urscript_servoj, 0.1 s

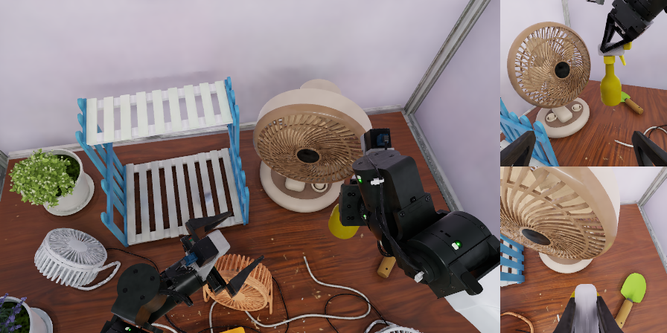R joints 19 86 87 -50 22 20, 394 -232 267, 70 -15 -70, -17 -98 4, 18. L joints -31 97 47 49 33 7, 356 -16 220, 44 -90 -2, -89 -43 -11, 92. Camera 161 12 807, 49 -10 -86, -19 -98 1
servoj([0.3334, 1.4992, 1.5156, -0.8759, 0.3846, 0.3508]) # right
rq_move(205) # right
servoj([-0.5330, 1.6872, 0.8144, 0.8586, 0.5682, 0.1281]) # left
rq_move(1) # left

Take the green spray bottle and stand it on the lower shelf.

servoj([0.4085, 1.4709, 1.5720, -0.8730, 0.3431, 0.3127]) # right
rq_move(255) # right
rq_move(0) # left
